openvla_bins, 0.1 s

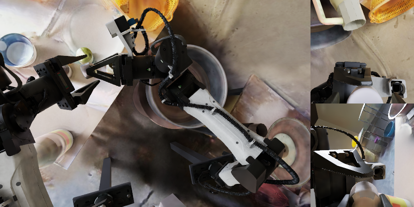R -145 -79 417, -98 8 -17, -19 -35 92, 33. L -155 -76 412, 58 -52 62, -33 -85 -41, 59. Camera 714, 24 -3 -97

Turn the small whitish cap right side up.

120 136 138 132 142 133 0 120 132 124 131 127 122 163
